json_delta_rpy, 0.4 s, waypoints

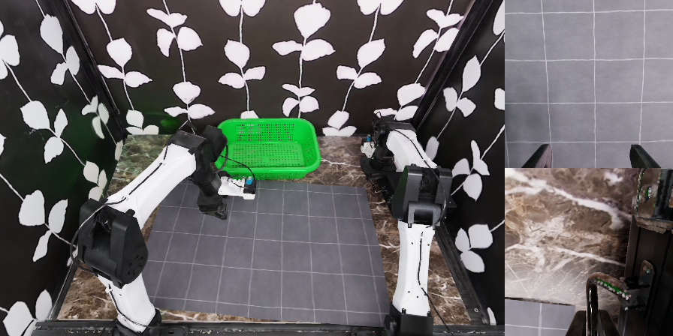R 503 -368 39, 10 -4 -99, 11 -99 5, 9. L 304 121 170, -4 -30 -95, -100 9 1, 64. Camera -124 40 860, 63 1 -77, 1 -100 0

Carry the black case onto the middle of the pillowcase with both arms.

{"right": {"position": {"x": 0.2, "y": 6.8, "z": 22.2}, "rotation": {"roll": 0.1, "pitch": -1.6, "yaw": 0.6}, "grip": 0.00}, "left": {"position": {"x": -0.1, "y": 0.0, "z": 0.0}, "grip": 0.70}}
